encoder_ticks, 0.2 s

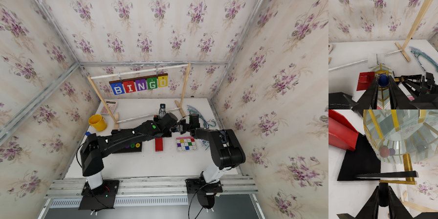R joints 7 100 42 16 -41 -87, 382 -148 81, 49 72 -50, 68 5 73, 18. L joints -59 112 94 -29 -47 -36, 365 -59 218, 87 -2 -49, -3 -100 -1, 21. Camera -56 -60 791, 64 -2 -77, -2 -100 1
2125,3184,2528,2235,1577,1057,18,1377,3320,3121,1724,1512,1634,21

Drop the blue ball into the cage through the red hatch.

2125,3184,2528,2235,1577,1057,13,1377,3318,3130,1713,1506,1630,16
